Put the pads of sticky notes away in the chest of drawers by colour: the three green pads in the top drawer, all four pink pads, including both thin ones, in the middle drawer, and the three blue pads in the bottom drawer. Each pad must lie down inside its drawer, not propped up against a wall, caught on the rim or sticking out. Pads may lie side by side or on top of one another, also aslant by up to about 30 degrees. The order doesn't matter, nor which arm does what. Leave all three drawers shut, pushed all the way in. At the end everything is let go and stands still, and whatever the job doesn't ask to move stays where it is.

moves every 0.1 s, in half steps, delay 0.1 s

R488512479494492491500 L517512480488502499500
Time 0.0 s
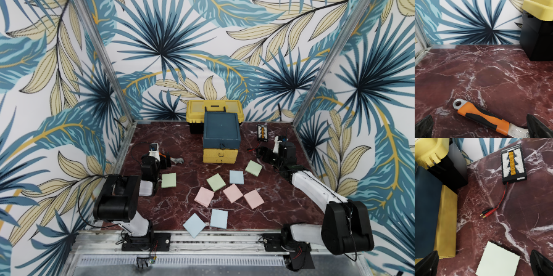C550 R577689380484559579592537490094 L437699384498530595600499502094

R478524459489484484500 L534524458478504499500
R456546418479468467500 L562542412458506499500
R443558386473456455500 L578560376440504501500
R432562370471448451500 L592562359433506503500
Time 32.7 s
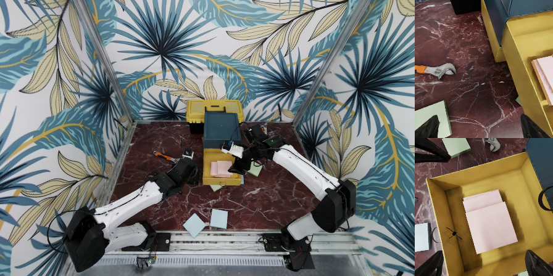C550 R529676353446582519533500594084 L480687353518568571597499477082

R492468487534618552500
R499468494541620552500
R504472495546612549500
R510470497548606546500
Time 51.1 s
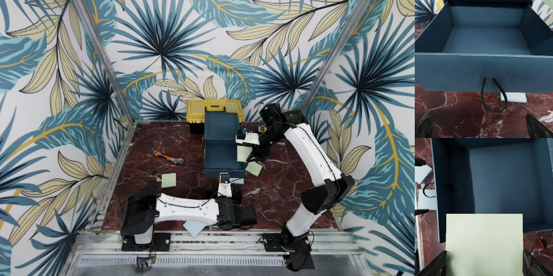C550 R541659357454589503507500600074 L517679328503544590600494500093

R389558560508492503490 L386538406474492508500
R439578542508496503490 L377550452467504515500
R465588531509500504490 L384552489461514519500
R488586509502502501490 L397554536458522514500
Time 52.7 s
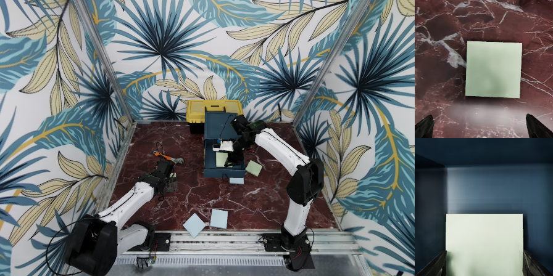C550 R523681363455589499500501600074 L448711342494591540599499517093

L512476538516512502500
L512476538514510501500
L510476537514510501500
L508478533514508501500
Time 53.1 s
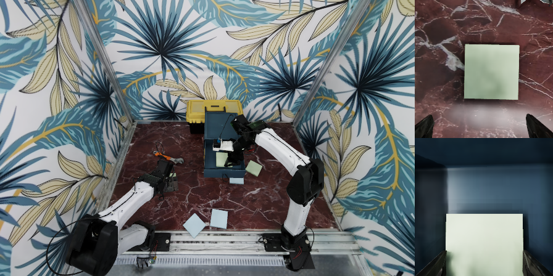C550 R523681363455589499500501600074 L449710343495591542599499515093

L505486524509504502500
L503494512
L501498506
hold
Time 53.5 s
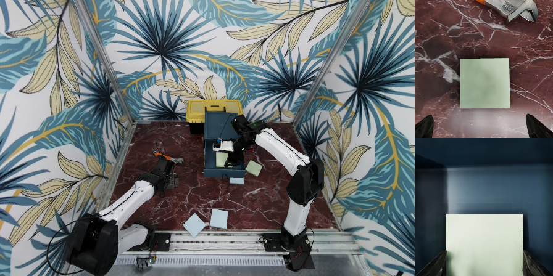C550 R523681363455589499500501600074 L450708346496589546599498512093

hold
hold
hold
hold
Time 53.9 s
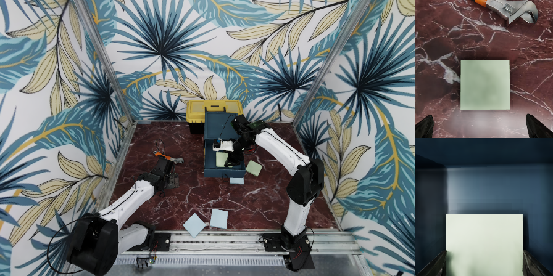C550 R523681363455589499500501600074 L450708347496588547599498512093

hold
hold
hold
R500498500502500501514 L504518515501500498500
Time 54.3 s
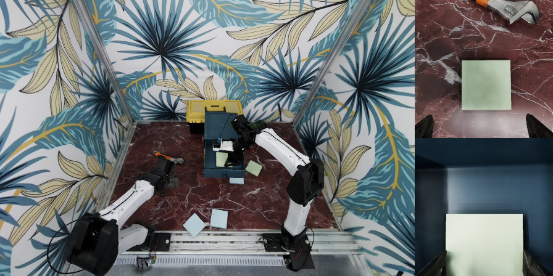C550 R523681363455589499500501600074 L450708347495588547599499513093

R500498500502500501509 L508534533504500498500
R505476496498500499507 L512554541507500498500
R510460490 L514564542511502496500
R516428485491500498500 L506560519505500496500
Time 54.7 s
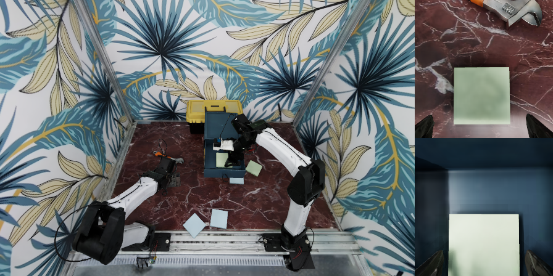C550 R523676364453588501500499600084 L451715351495589546599499513093

R525412476486500499500 L500548503501500498500
R542420484487508511500 L498524499
R553448489487514521500 L498514496
R598490492487526528500 L496510495
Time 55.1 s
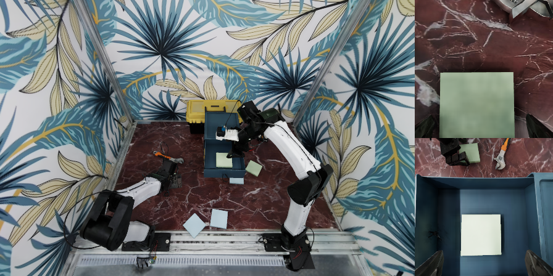C550 R525659364448585506502494600084 L452720352496588547599498513093

R625492492497534535500 L496510492
R635520502505538526500 L496512492
R629546520514538515500 L494512491
R609604541510532497500 L496510492
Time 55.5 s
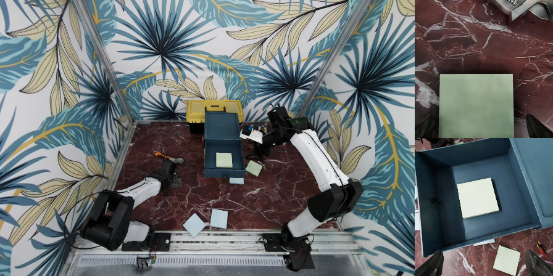C550 R548660361442579517525498597084 L452720352496588547599498513093

R598648552502530484500 L499506494
R589668558498528479500 L502502497
R592670558498528476500
R587662554497526478500
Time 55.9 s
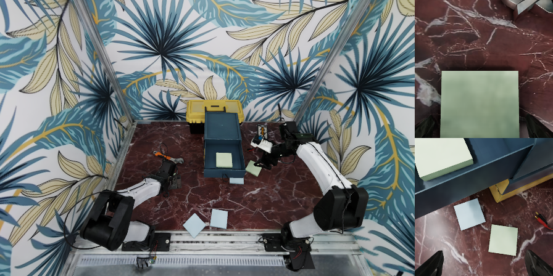C550 R563680364449583524541498591084 L451721351495588547599498513093

R582658548493524480500
R557628530489518487500
R541600512488512493500
R524564505491506496500
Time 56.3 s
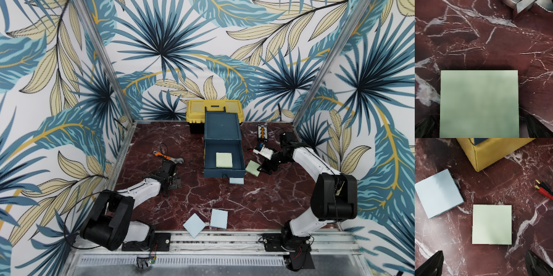C550 R573701369459587526550498587084 L451721351496588547599498513093

R514544501492504497500
R512534497491504498500
R510534493491504498500
R510534490488502499500
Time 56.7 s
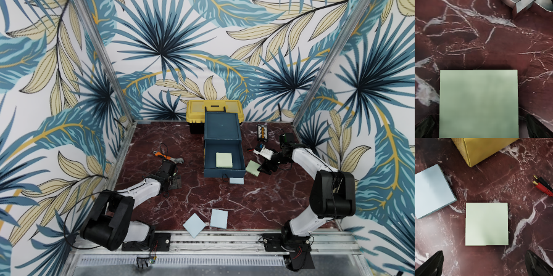C550 R574703371460587527551497586084 L451721351496588546599498513093

R510534490488502499500
R510530490491502498500
R506520492494502498500
R502508497
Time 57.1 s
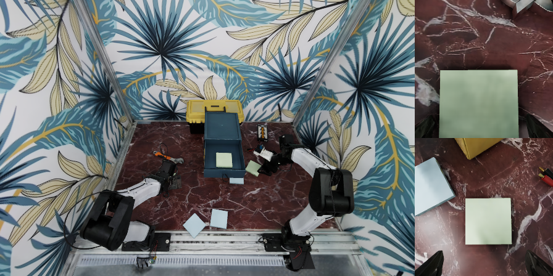C550 R576707369460589524552500585083 L451721351496588546599498513093

hold
hold
hold
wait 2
R491518518502502501511 L500500500500500500463
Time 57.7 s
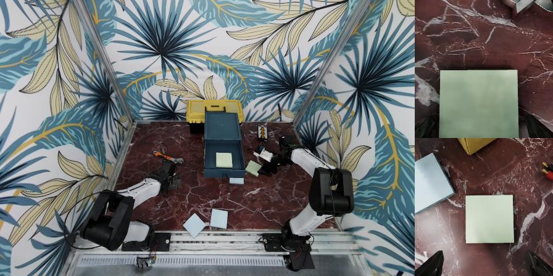C550 R576707369461589523552501585083 L451721351496588546599498513093

R483536533504502501511 L500500500500500500463
R480558540504504501507 L500500500500500500480
R479570539507502500500 L500498500500500500483
R483560520503500500500 L496476495496500502483
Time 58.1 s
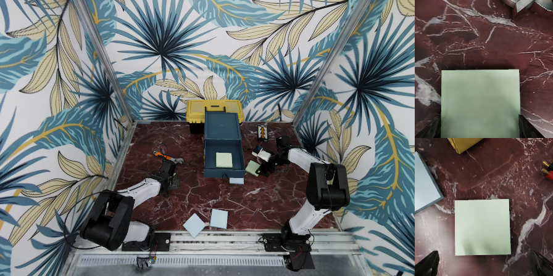C550 R575714373461589524553500585093 L451721351496588546599498513074

R490544503500500500500 L494452488493498502483
R493520500 L503406485491494506490
R494506498 L513370485491490506490
R494504498 L538344493492490507490
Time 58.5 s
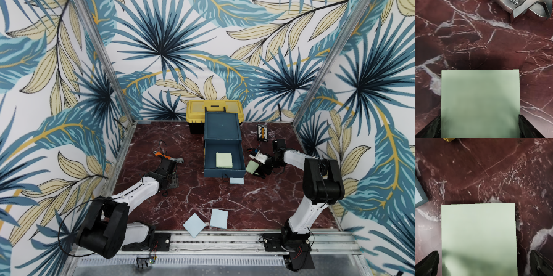C550 R574721374461589524553500585093 L452713350495589545599499513074

R494504495 L548340493491490508490
R494504495 L556344491490492510490
R493504492 L558350493487494511490
R495504494 L556358491486494512490
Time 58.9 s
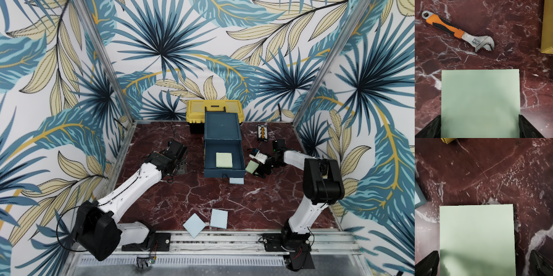C550 R574721375461589525553500585093 L465684354498588548599496510074

R496502495 L555360493488494513490
L558376495491494513490
L563390499493494512490
L583436509494496511490
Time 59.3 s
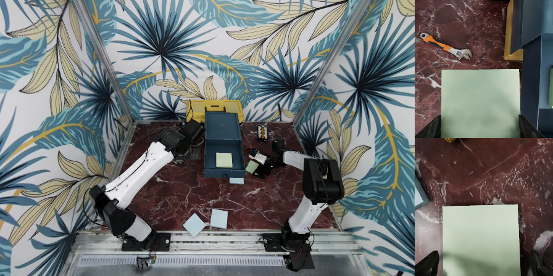C550 R573721374461589524553500585093 L481658357501588547600495507074

L603470516496496509490
L628526525497500508490
L648558532501500506490
L638580532502502504490
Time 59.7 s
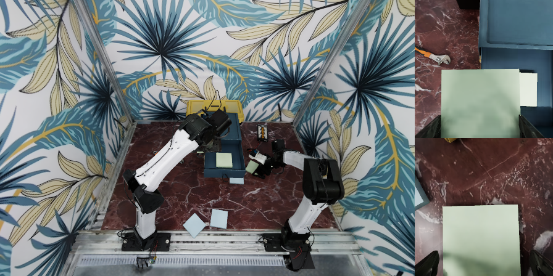C550 R573721374461589524553501585093 L502653360503588547600495502074

L627580536506502499490
L582584533510500497490
L552584531513498492490
L515578516508496499490
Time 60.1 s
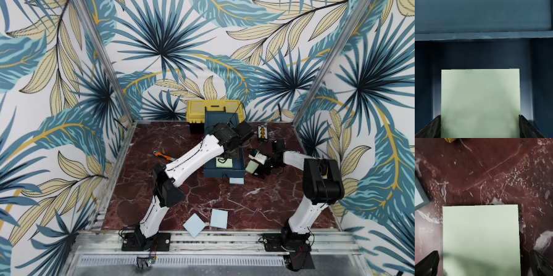C550 R573721374461589524553501585093 L520669362503590544600499497074

L498548509508496499490
L501498513513496492490
L498494509508496496490
L498494509506496499490
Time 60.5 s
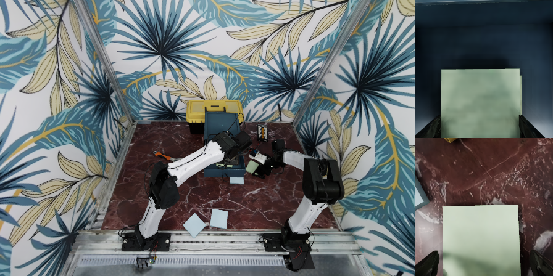C550 R573721374461589524553501585093 L521679362502589545600499497074

L500494507
L497494508
L500494507
L498494506
L498494506
L499494504
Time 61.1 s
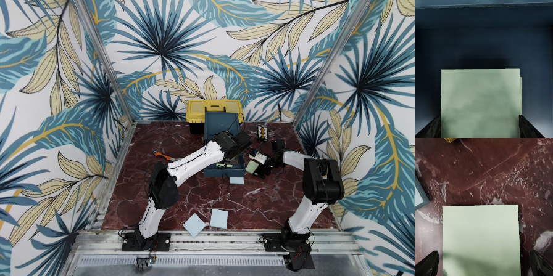C550 R573721374461589524553501585093 L520679363501589545600499498074

L500496503
L500496503
L502496501
L502496501
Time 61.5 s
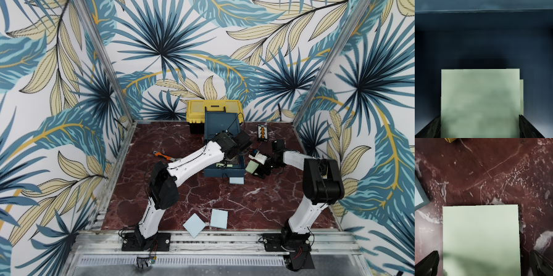C550 R573721374461589524553501585093 L520679363501589546600500499074

L502496501
hold
hold
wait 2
R500500500500500500463 L501502498500500500514
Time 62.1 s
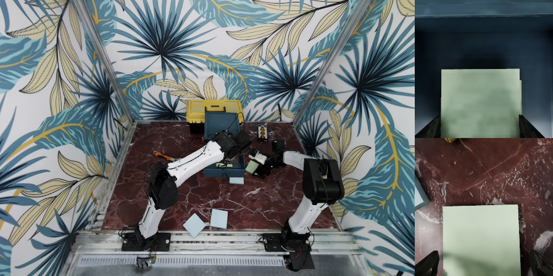C550 R573721374461589524553501585093 L520678363501588547600499499074

R500500500500500500463 L500500500500500500509
R500498500500500500479 L497476498498502503507
R500498500500500500483 L492450494
R499472494497500500483 L482424497501506506500
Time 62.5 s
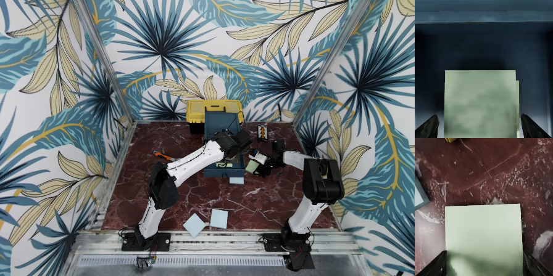C550 R573721374461589524553501585074 L521674364503588548600497499083

R501446488494500501483 L468428496503510512500
R499392474490506500490 L440454501514514515500
R498348466487510501490 L420476504524518515500
R492314457488514499490 L389486495530524510500
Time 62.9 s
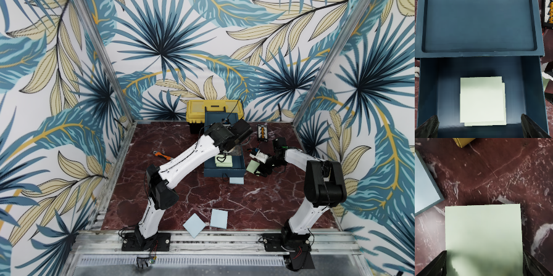C550 R573710372462590521554504584074 L515663363504584554600499494083

R489306445487518498490 L378460500541526498500
R489314437485522497490 L376464496543530489500
R493320435484528495490 L384482492542536486500
R483346453488546496490 L411532489528534489500
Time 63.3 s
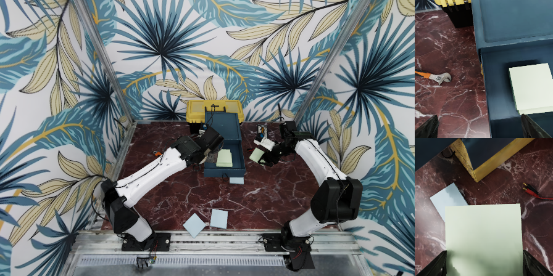C550 R570681368464590525559501580074 L493660359509576565599500486083

R471368469492562497490 L439566485516532489500
R442414487500580500490 L478606496514522488500
R425444507506596502490 L498636503518512486500
R413476513508602503490 L520646507522502487500
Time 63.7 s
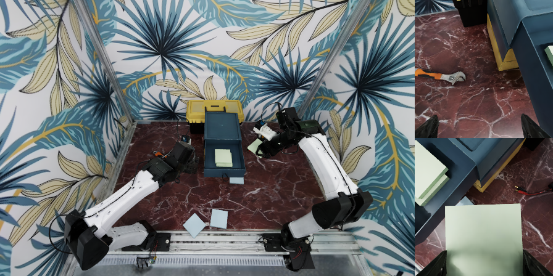C550 R561661364472591532576501565074 L478674355516571569598499478083

R408486524514608505490 L532636514526496485500
R402494532516608505490 L537604510522500487500
R394504533516606505490 L534588500512504491500
R392510535515592506490 L524544505509502492500
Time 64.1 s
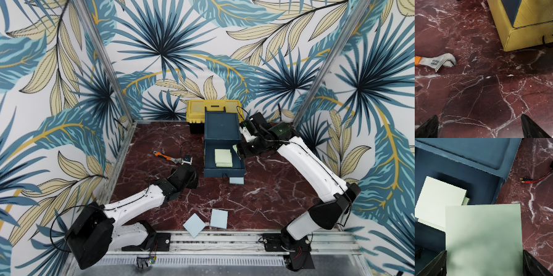C550 R541661360488591540595499531074 L478700352515569571597501477083

R399514530514578505490 L518514509507502490500
R427536528512552507490 L511500508506500492500
R448556526511528506490 L508504503504500495500
R485566517507512500490 L504508498
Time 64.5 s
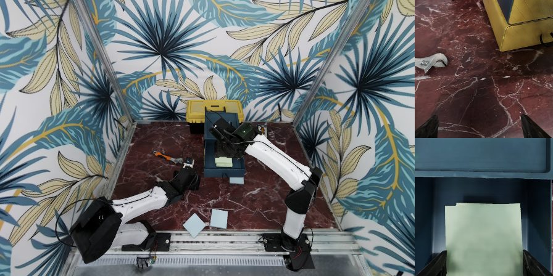C550 R523666361499590543600500503074 L481703353518566573597499477083

R498558516505504496490 L502510497
R497528518510502500490 L501512496
R495498521512502504490 L500512497
R497494515509502502490 L501508498
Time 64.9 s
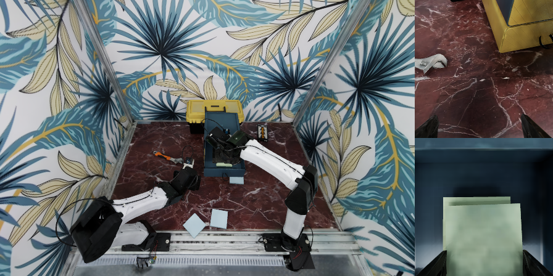C550 R523676361502591541600497501074 L481703354518566573597499477083

R497494515509502502490
R498494513509502502490
R498494513507502500490
R499494512507502500490
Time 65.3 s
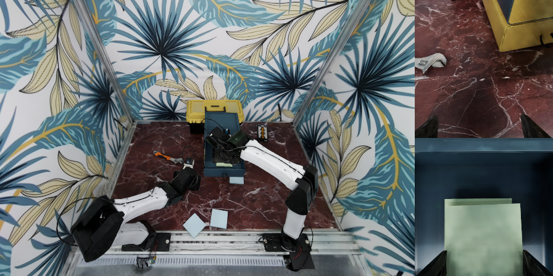C550 R522676361501591542600498501074 L481704354518566573597499477083

R501494508
R500496507
R501496506
hold
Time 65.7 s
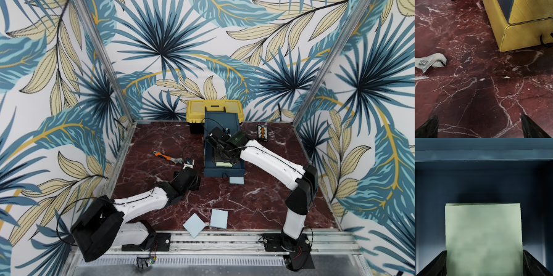C550 R522676363502590544600498500074 L481704354518566573597499477083

hold
hold
hold
R500498500499500502514
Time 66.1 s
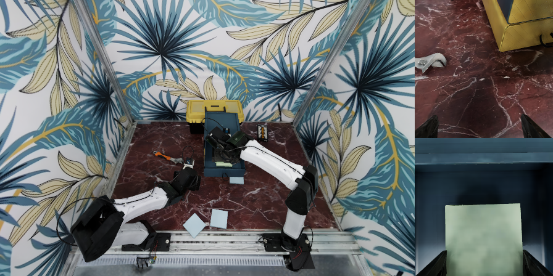C550 R522675363502589545600498500074 L481704354518566573597499477083

R500498500499500502509
R504472495498500499507
R508448493497502498500
R513422479505506496500
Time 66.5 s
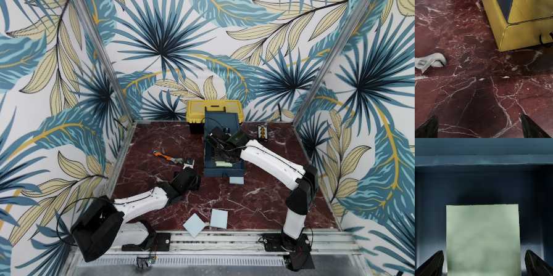C550 R522673363501589546600499500083 L481704353518566573597498477083

R519424464509508492500
R515450422519508491500
R509452390531506498500
R507464369548500506500
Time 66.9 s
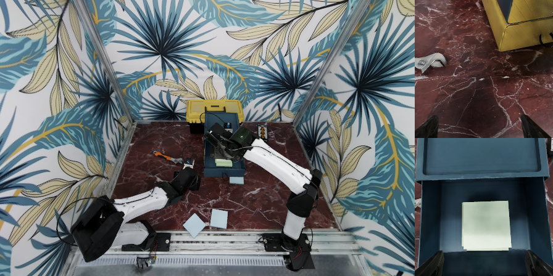C550 R521661356501585553600499500083 L481704353518566573597498477083

R501470374563494512500
R498506409572488513500
R488530439576482511500
R485552469571482512500
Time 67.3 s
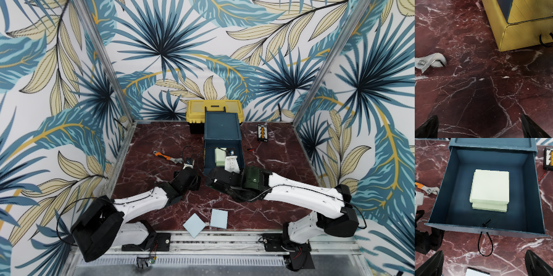C550 R522662332492567574599498513083 L481704353518566573597498477083

R481552481565480513500
R474538508547478514500
R467526528531476513500
R466504560515482513500
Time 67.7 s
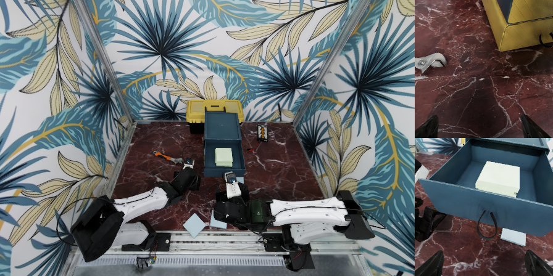C550 R523676328480546587596492526083 L481704353518566573597498477083

R471496580507486510500
R477490605503498510500
R482494616500504507500
R485500628499514504500
